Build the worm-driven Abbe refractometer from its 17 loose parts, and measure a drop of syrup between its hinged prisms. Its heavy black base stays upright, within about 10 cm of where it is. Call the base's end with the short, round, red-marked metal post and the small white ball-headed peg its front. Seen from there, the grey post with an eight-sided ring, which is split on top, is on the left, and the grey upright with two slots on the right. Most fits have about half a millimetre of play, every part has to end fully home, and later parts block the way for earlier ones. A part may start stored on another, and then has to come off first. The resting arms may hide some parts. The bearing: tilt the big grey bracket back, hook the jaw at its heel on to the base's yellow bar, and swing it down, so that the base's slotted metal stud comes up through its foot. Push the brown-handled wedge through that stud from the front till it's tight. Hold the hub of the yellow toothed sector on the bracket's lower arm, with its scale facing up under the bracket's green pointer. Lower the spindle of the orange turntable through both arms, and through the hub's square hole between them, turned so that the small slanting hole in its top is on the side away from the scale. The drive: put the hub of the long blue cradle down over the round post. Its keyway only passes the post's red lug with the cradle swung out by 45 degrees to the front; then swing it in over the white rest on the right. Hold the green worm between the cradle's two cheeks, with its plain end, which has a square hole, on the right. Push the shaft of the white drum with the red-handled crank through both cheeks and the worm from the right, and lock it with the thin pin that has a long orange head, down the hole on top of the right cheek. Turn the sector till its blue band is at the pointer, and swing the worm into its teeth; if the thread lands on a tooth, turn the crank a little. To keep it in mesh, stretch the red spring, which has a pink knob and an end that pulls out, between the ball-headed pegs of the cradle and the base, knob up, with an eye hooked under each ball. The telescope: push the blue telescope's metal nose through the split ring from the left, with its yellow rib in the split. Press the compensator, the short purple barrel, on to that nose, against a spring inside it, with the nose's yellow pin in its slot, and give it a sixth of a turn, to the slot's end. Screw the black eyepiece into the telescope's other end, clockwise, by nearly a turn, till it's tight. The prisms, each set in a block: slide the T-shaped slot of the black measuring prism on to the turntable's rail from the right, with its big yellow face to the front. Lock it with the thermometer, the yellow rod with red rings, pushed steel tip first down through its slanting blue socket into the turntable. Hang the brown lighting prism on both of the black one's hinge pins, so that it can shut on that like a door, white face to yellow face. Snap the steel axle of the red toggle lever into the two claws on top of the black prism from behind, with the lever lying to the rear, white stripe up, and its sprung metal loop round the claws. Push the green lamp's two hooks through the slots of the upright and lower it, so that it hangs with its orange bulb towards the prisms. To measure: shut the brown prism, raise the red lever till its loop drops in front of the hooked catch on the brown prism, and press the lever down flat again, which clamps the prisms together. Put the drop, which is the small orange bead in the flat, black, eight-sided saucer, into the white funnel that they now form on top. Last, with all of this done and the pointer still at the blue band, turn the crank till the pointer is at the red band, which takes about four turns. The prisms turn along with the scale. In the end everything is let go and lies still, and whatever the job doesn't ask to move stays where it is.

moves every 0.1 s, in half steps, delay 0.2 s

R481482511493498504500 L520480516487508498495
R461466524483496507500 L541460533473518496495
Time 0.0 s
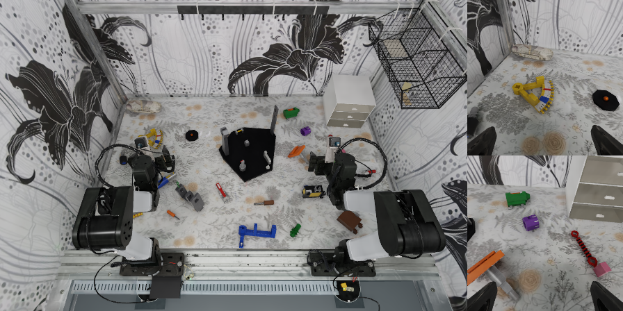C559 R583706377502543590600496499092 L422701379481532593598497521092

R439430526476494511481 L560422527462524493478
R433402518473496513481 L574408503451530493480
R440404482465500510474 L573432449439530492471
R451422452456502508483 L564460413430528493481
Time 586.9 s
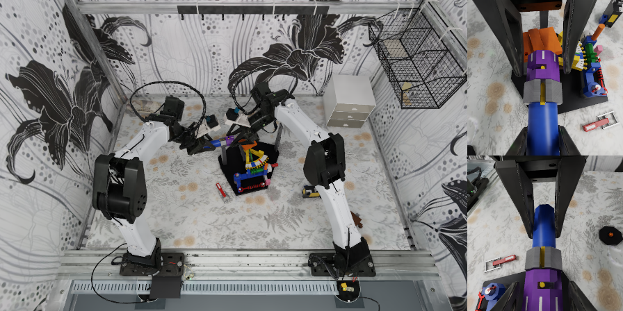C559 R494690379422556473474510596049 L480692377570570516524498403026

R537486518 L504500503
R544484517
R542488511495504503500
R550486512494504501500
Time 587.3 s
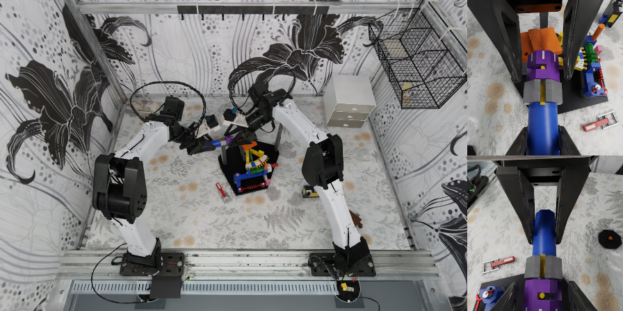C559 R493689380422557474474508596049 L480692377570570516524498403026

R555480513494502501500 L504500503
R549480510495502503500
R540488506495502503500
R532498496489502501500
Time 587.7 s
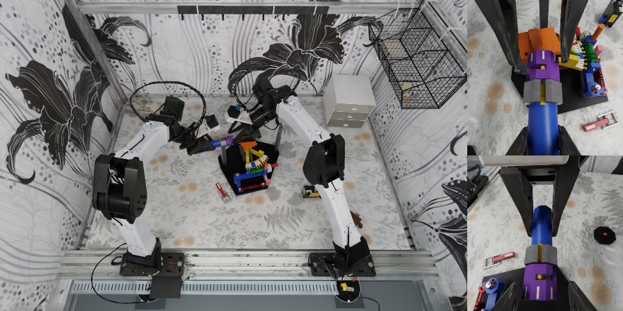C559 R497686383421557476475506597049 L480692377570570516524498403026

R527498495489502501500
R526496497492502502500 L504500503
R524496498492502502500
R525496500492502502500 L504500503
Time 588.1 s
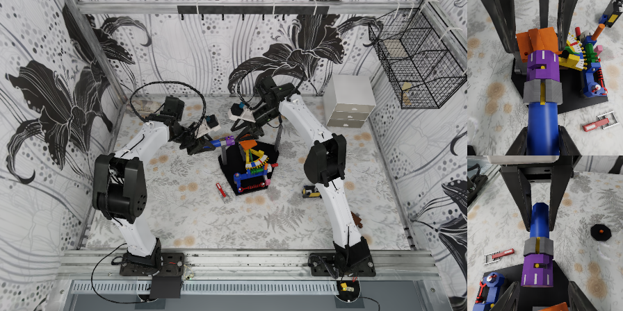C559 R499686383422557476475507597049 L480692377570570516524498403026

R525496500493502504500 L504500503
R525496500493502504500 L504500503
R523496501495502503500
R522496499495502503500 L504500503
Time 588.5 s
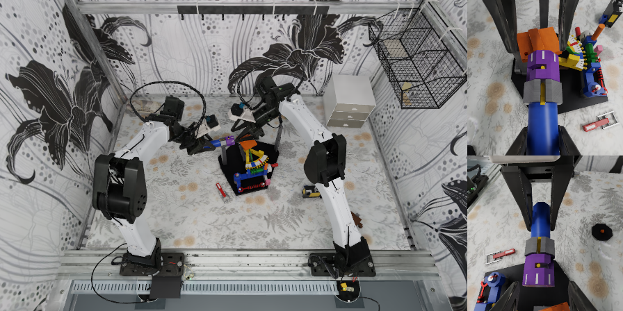C559 R499687383422557475475508597049 L480692377570570516524498403026

R523496501493502504500
R523496501493502504500
R523494501495502503500 L504500503
R523494501495502503500
R524492503495502503500 L501500502
R523494501495502503500 L496500502500500500490
R523494501496502505500 L496500502
R524492503496502505500
R524492503496502505500 L496500502500500500516
R522490502496502505500 L496500502500498500516
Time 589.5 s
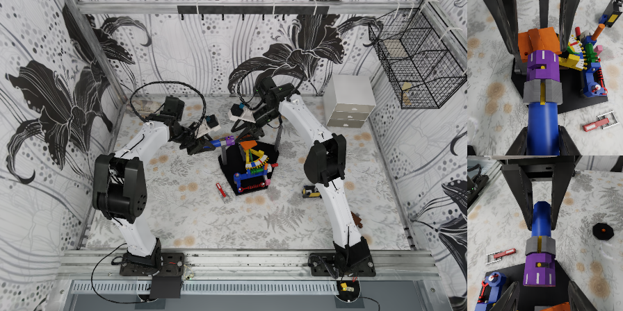C559 R499687382422557475475509596049 L480692377569570516524498403026

R522490502 L496500502500498500514
R523490504496502505500 L487502498
R523490504496502505500 L482502496496496500500
R523488504496502505500 L482504496494496501500
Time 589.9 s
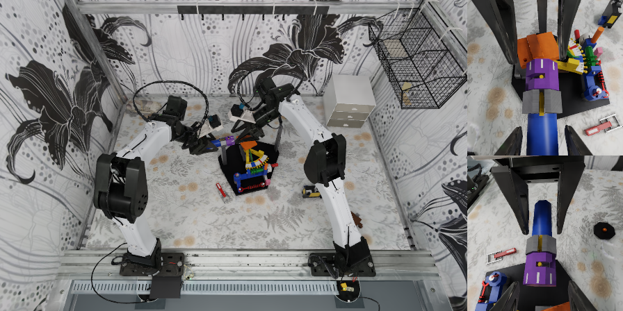C559 R499687382422557475475509596049 L483691378570569516522500403040

R523488504 L481504494494494501500
R523488504 L481504494494494501500
R523490504 L467492490494494501500
R523490504 L457480487494494501500
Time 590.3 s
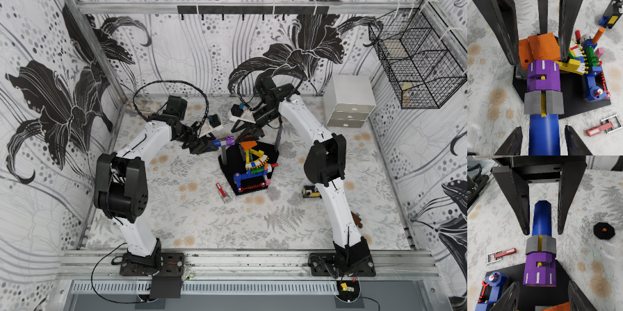C559 R499687382422557475475509596049 L483691378570569516522500403040

R523490504 L446468484494494501500
R522488502 L438458482494496501500
R520490503 L449466478
R523490504 L464474476
R523490504496502505500 L475484475
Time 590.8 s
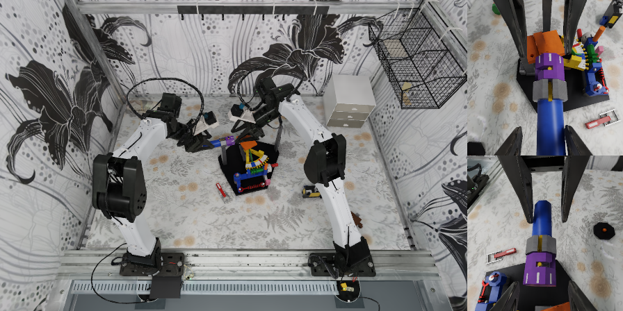C559 R499687382422557475475509596049 L478688379570570516524499403040

R523490504496502505500 L478482480
R523490504 L477482483
R523490504496502505500 L477482483
R517490502 L478482485
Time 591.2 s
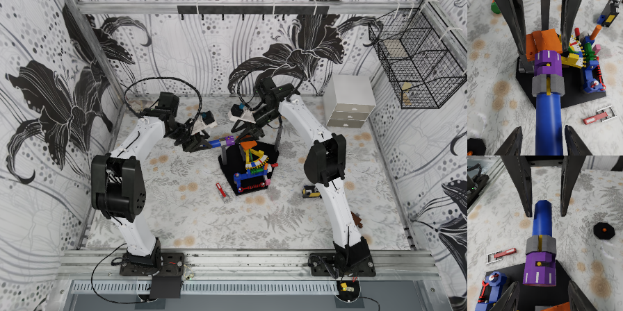C559 R499687382422557474475509596049 L477688378569570515523498403040

R514488501 L478482485
R514490501 L478482485
R514490501 L478482485
R514490501 L478482485
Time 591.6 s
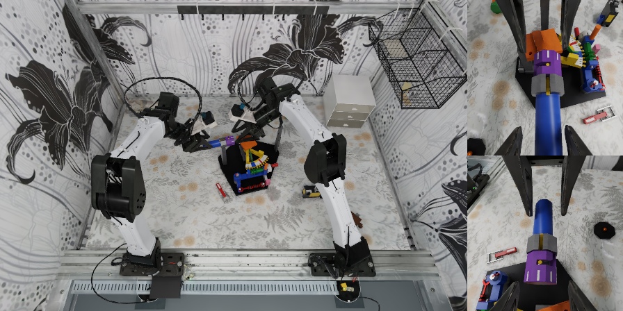C559 R499687382422558474475509596049 L477688378569570515523498403040

R514490501 L478482485
R514490501 L481484485
R514490501 L489492488
R514490501 L495502491
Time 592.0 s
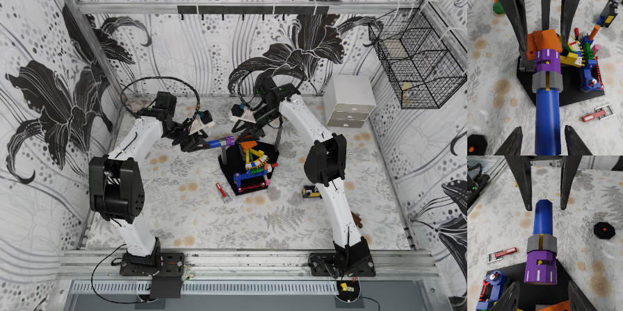C559 R499687382422558474475509596049 L475685377569570517524499403040

R514490501 L497508495
R514490501 L497508495
R514490501 L498506496
R512490500 L498506496
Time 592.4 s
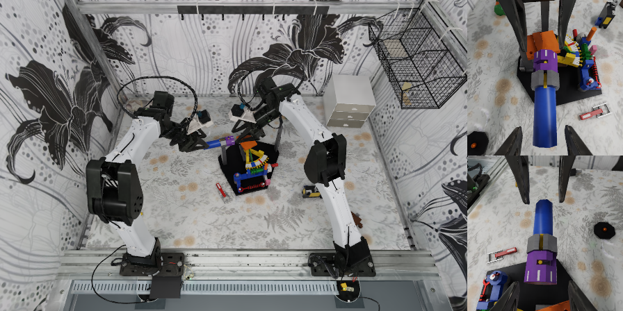C559 R500687382422558474475509596049 L475685376570570516524499403040

R508490498 L498506496
R505490497 L497506499
R505490497 L497506499
R505490497 L497506499
R505490497 L497506499
R505490497 L497506499
R505490497 L499506498
R505490497 L499506498
R505490497 L499506498
R505490497 L499506498
R506492499 L499506498
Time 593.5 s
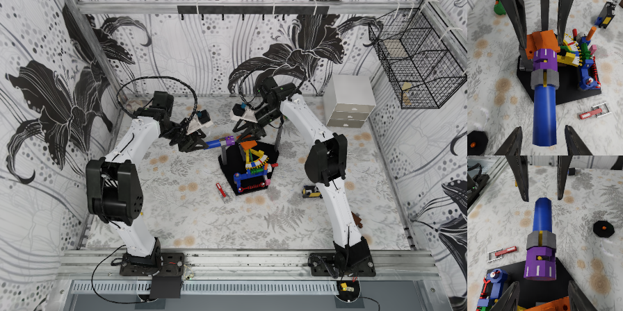C559 R501687382422557474476510596049 L475685376570570516524499403040

R504494498 L501506497
R501496497 L501506497
R501496497 L501506497
R501496497 L501506497
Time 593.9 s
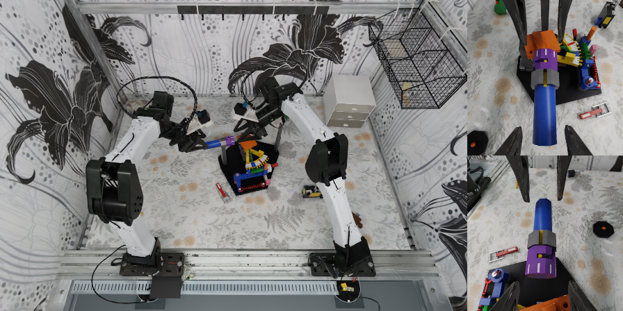C559 R501687383421556474476510596049 L475685376570570516524499403040

R501496497 L501506497
R501496497 L501506497
R501496497 L499506498
R501496497
R501496497
R501496497
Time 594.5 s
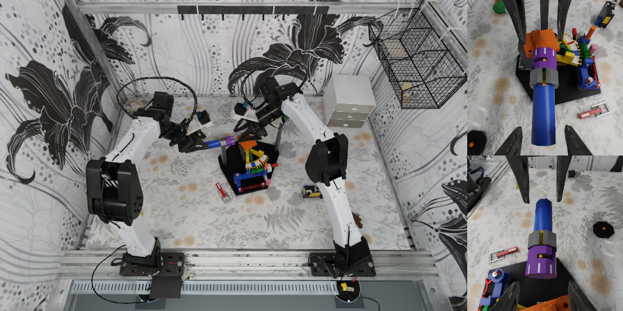C559 R501687383421556474476510596049 L474685376570570516524498403040

R501496497
L475490496500496500500
L450478491501494502500
L415494503501476506500
L396510513503462510500
L390536524504452511500
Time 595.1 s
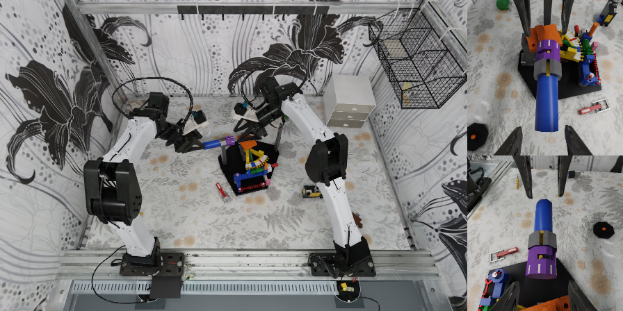C559 R501686383421556474475510596049 L467685376568570519529497404040

L385554540506442515500
R500496500 L383560548509436516500
R500496500 L379558554511430517500
R500494500 L374550553518424516500
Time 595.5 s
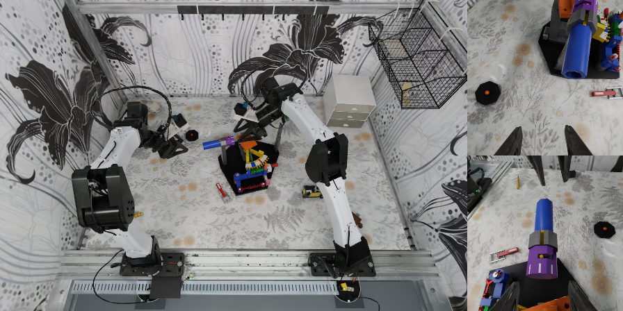C559 R501687382421556474475511596049 L450694376559574533553496415040

R500494500 L367542552519420515500
R500494500 L362536543523416513500
R500496500 L358528541526414511500
R500494500 L359520529530412509500
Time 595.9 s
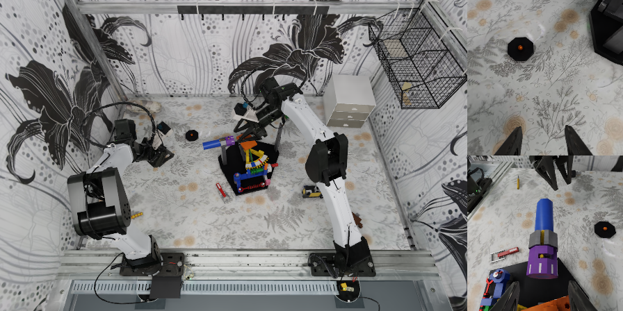C559 R501687382421556473475511596049 L433707378540576551580499440040

R500494500 L357512521533412507500
R500494500 L360500510538412507505
R500494500 L360490503542412507505
R500494500 L369478498544414506500
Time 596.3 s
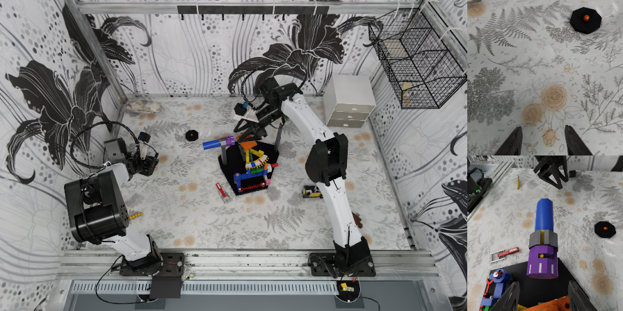C559 R501687382421556473475511596049 L414717375515573567597502477042

R500494500 L375470495547418506500
R500494500 L387468502546426505500
R500494500 L396472506544434506500
R500494500 L419482523535452506500
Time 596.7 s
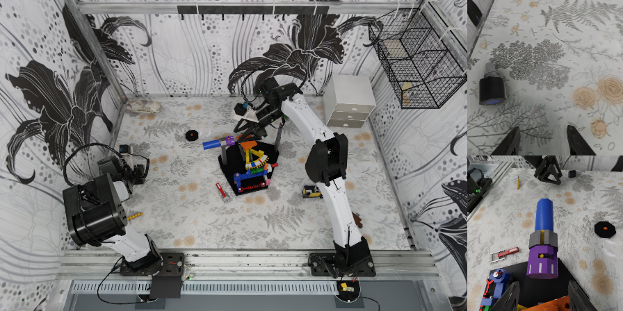C559 R501687382421556473475511596049 L400720369488564576599501515045

R500496500 L439488533529466507500
R500496500 L453484539523478508500
R500496500 L460482540518484508500
R498494501 L465472535516488509500
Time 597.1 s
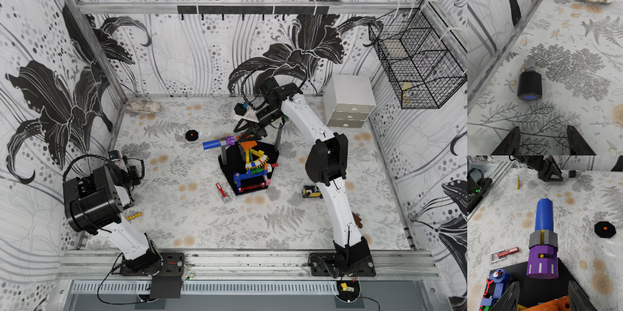C559 R501687382421556473475511596049 L393724370476558578595498530045

R498494501 L469468531515488510500
R498494501 L475472521512490509500
R500494500 L477478517511490508500
R498494501 L476478515511490508500
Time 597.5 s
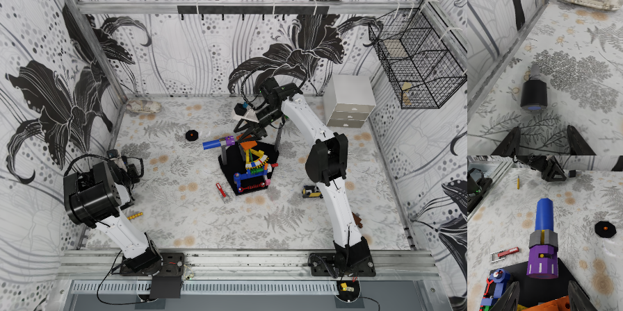C559 R501687382421556473475511596049 L392723372475556579595498531045

R498494501 L477480517509490509500
R498494501 L478482514508490507500
R500494500 L478484514508490507500
R500494500 L478484514508490507500
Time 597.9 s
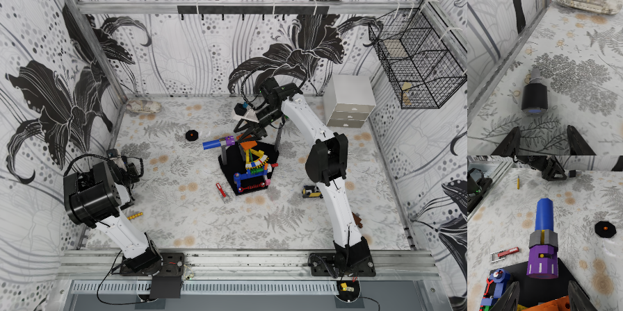C559 R501687382421556473475511596049 L391723372475554580595498532045

R498494501 L480484513508490507500
R498494501 L480484513508490507500
R498494501 L480482513508490507500
R498494501 L479484511506492506500
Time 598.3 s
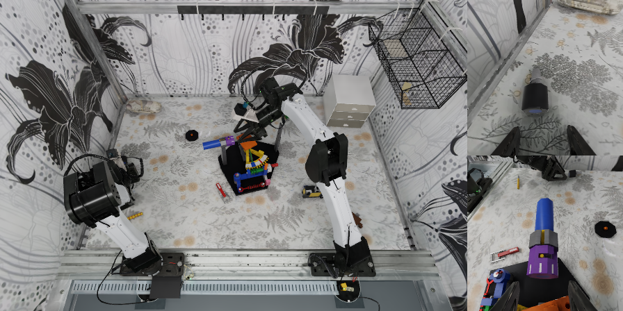C559 R501687382421556473475511596049 L391723373474554580595498532045

R498494501 L479484511506492506500
R498494501 L479484511506492506500
R498494501 L482484512506492506500
R498494501 L482484512506490506500
R498494501 L482484512506490506500
R500494500 L480484513506490506500
R500494500 L479484511506492506500
R500494500 L479484511506492506500
R500496500 L480484513506492506500
R498496501 L482484512506492506500
L482484512506490506500
L480484513506490506500
L480484513506490506500
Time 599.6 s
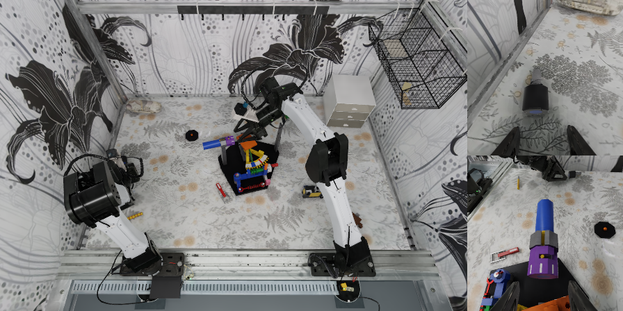C559 R501686382421555474475511596049 L391723373474554580595498532045

L479484511506490506500
L479484511506492506500
L479484511506492506500
L480484513506492506500
L482484512506492506500
L482484512506490506500
L480484513506490506500
L480484513506490506500
L479484511506490506500
L479484511506492506500
L479484511506492506500
L480484513506492506500
L482484512506492506500
L482484512506490506500
L480484513506490506500
L480484513506490506500
L479484511506490506500
L479484511506492506500
L479484511506492506500
L480484513506492506500
L482484512506492506500
L482484512506490506500
L482484512506490506500
L480484513506490506500
L479484511506492506500
L479484511506492506500
L480484513506492506500
L482484512506492506500
L482484512506490506500
L480484513506490506500
L480484513506490506500
L479484511506492506500
L479484511506492506500
L480484513506492506500
L482484512506490506500
L482484512506490506500
L479484511506490506500
L479484511506492506500
L479484511506492506500
L480484513506492506500
L482484512506492506500
L482484512506492506500
L482484512506490506500
L482484512506490506500
L480484513506490506500
L479484511506490506500
L473492522507492505500
L469498531508492507500
L466500534510494506500
L470494537511494508500
L473488535511494508500
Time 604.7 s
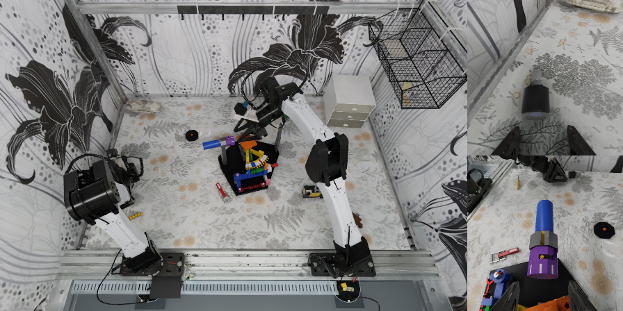C559 R501686382421555474475511596049 L390725374475555580595498532045

L476490531508494507500
L480492527507494505500
L482494526507494505500
L480498527506494503500
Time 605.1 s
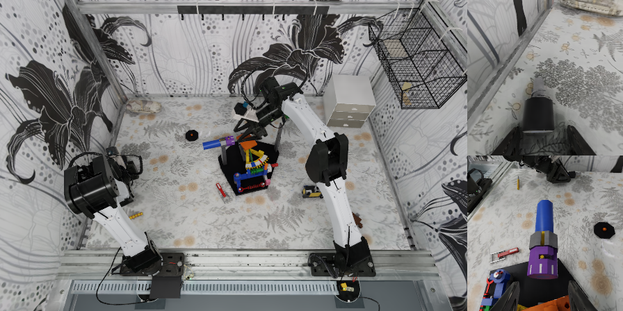C559 R501686382421555474475511596049 L388725377474553581595498532045

L481498524505492504500
L483498518505492504500
L486498512504492503500
L487498509502492504500
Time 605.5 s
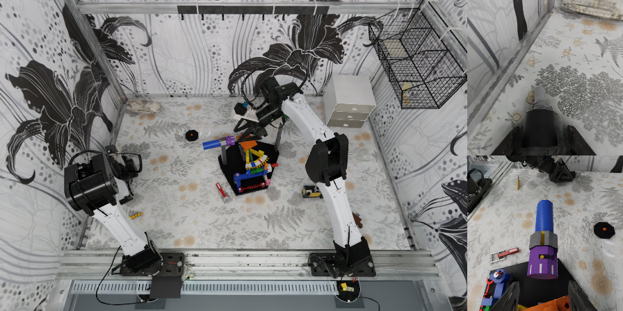C559 R501686382421555474475511596049 L387725380474551582595498532045

L487498509502492504500
L487498509502492504500
L487498509502492504500
L487498509502492504500
L487500509502492504500
L490498507504494503500
L493498504
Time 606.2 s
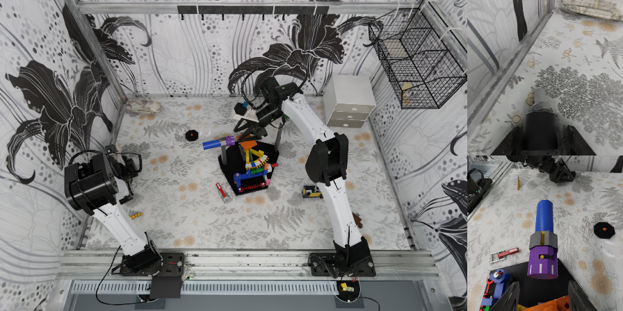C559 R501686382421555474475511596049 L387725380473551582595498532045

L495498503
L495498503
L495498503
L494498501
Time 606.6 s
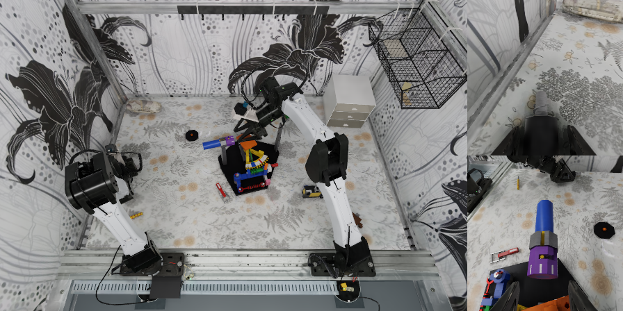C559 R501686382421555474475511596049 L386725381472551582594498533045

L494498501
L495498503
L496500502
L496498502
L496498502
hold
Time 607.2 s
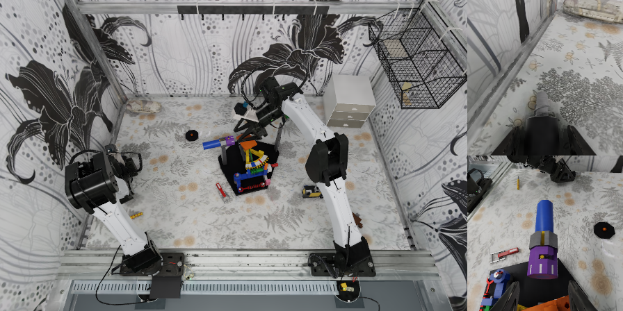C559 R501686382421555474475511596049 L386725381472550582594498533045

L496500500
L496498502500498500460
L496498502500498500460
L498500501500498500473
L498498501500498500473
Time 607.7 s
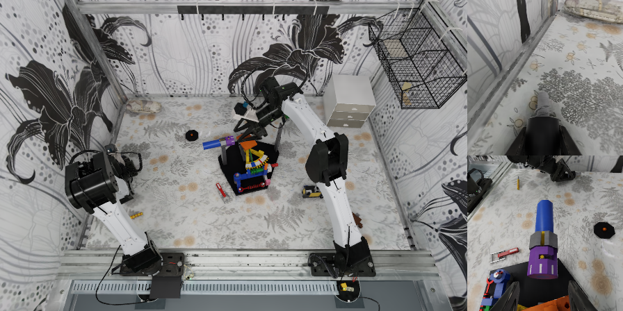C559 R501686382421555474475511596049 L386725381471550582594498534027

L498498501500500500473
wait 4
R514480492509498495500 L499470503
R526460486515496490500 L502440504
R507446462537492475500 L523420513489514504490
R485436440556490465500 L541406525479530507490
R467434427572492461500 L560442527466548509490
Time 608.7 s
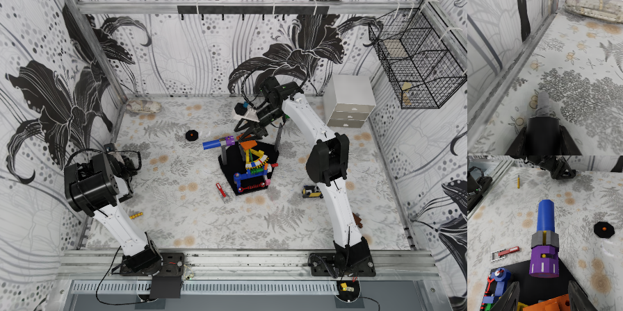C559 R503684382423559476475507597049 L386721381472552580594498534027

R449440427581494460500 L575490512451560506490
R456452449585508468500 L589534488442570502490
R470460473586520474500 L598544474443576499490
R481462490583530485500 L603534467450582495490
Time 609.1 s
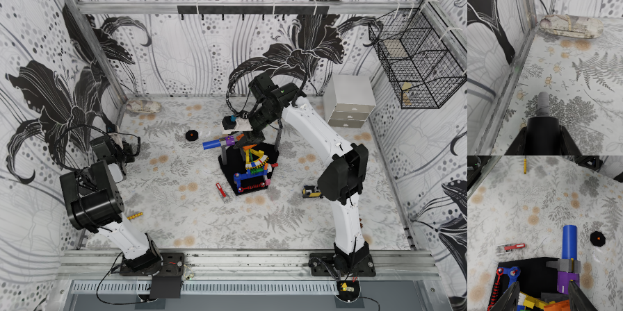C559 R495670363435576494465478591049 L393711388487563576599507511027

R481452503582534496500 L607528462454586491490
R475468521565532503500 L610518456460588485490
R472486536549528507500 L616506450464588481490
R472504549533524507500 L621490441471588472490
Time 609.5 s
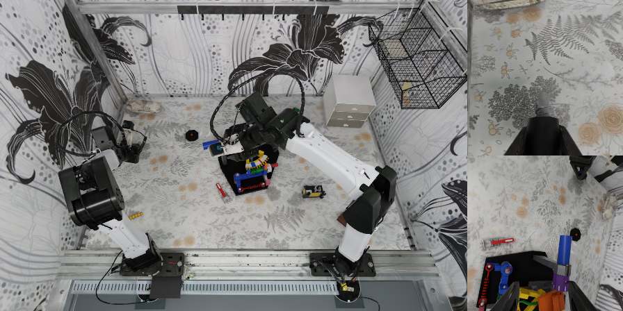C559 R492666354441577525469450581049 L405713386513579560596505473027

R479516545522518502500 L623478438475588466490
R485508535515512503500 L625460432479586457490
R486508524510508501500 L627446428481584449490
R490514519507506501500 L628428426485578440490
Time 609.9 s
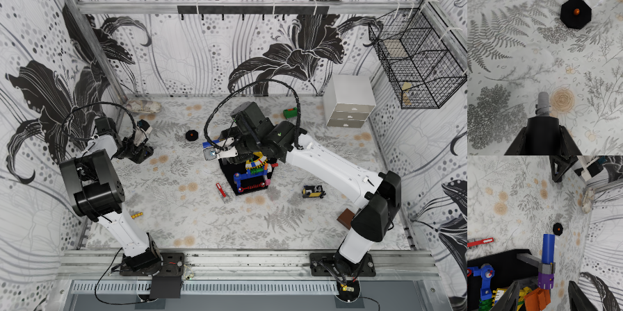C559 R489665359442572538476440576049 L419711382541583539578491438027

R491518516504506500500 L630414425489572433490
R492518514504506498500 L625408432490558431490
R493520513504506498500 L620406439489546429490
R493520513504506498500 L610416451484530438490
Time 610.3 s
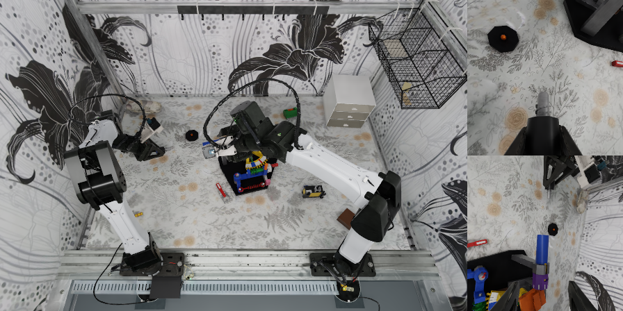C559 R489664359441570539477438576049 L434702376568572515546474415027

R493522513504506498500 L600428462481520444490
R493522513503504496500 L588444473481510456490
R492522511503504496500 L575458482480502463490
R492522511503504496500 L559468486480498472490
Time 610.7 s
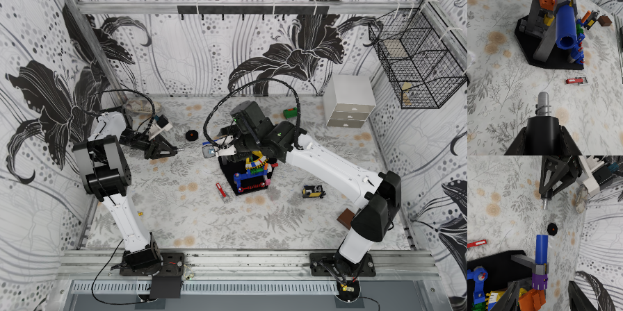C559 R489664360441570540478438576049 L448695372583556499525461411027

R492520511503504496500 L547474490481496478490
R492522511503504496500 L532480492483494482490
R492520511503504496500 L521482493484494484490
R494522510503504496500 L514484492485494485490
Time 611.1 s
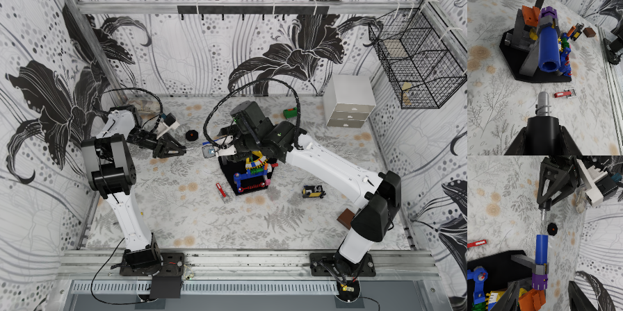C559 R489664360441570540478438576049 L455693372586551496521457412027

R492520511503504496500 L514484492488494486490
R492522511503504496500 L513482491488494486490
R492520511503504496500 L513482491488494486490
R492520511503504496500 L513482491489494488490
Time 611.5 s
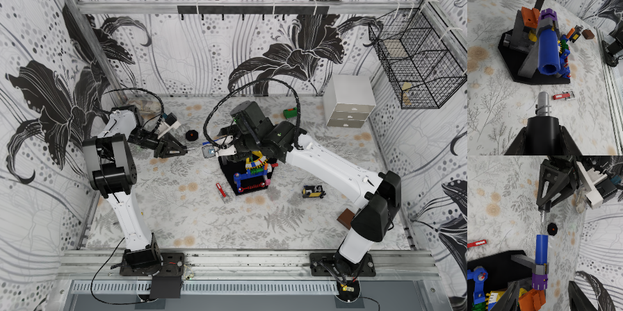C559 R489664360441570540478438576049 L455693372587550496521456413027

R492520511503504496500 L511482492489494488490
R492520511503504496500 L513482491489496488490
R492520511503504496500 L513482491491496487490
R494518510 L513482491491496487490
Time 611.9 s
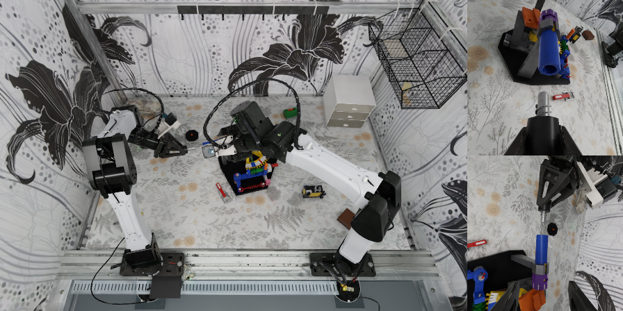C559 R489665360441570540478438576049 L455693372587550496522455413027

R496512509 L513482491491496487490
R498506505 L511482492491496487490
R499504503 L513482491491496487490
R501506502 L511484492492496489490
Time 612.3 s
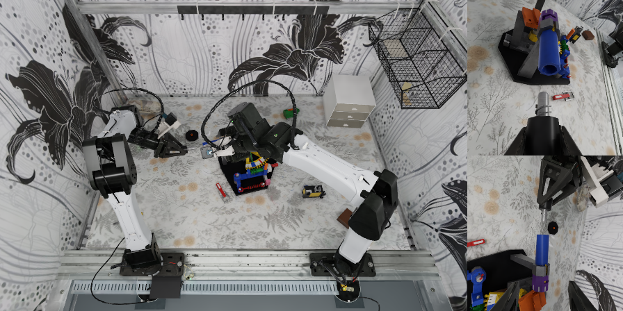C559 R488666361442571541478438575049 L455693372587549496522454414027

R501506502 L510488493493496490490
R501506502 L509488491493498490490
R501506502 L509488491493498490490
R500506500 L509488491493498490490
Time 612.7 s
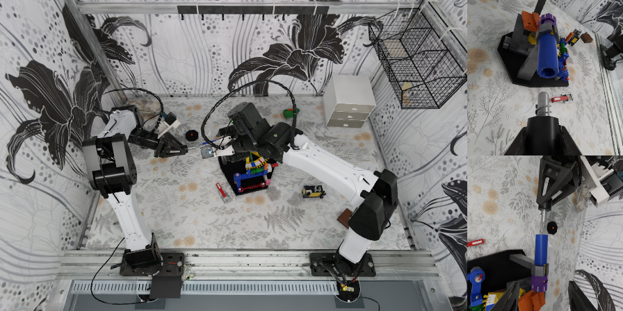C559 R488666361442570541478438575049 L455692372588548496521454414027

R500506500 L509490491493498490490
R501506502 L508490493493498492490
R501506502 L508490493493498492490
R500506500 L508490493493498492490
R501506502 L507490492493498492490
R500506500 L507490492493498492490
R501506502 L508492493493498492490
R501506502 L506492494494498494490
